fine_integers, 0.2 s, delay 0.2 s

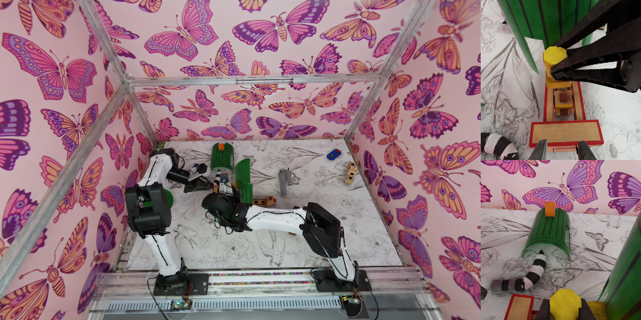R 335 127 171, 95 2 -31, 4 -100 3, 22. L 339 210 161, -5 -83 -56, -100 6 1, 26. Camera -105 73 888, 62 0 -78, -2 -100 -1
33484,12735,17104,25378,748,18436,2183,33904,20954,16083,15796,-16615,8314,2624

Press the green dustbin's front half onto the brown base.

32758,12347,17564,24884,172,18815,0,33901,20953,16078,15791,-16621,8304,2618
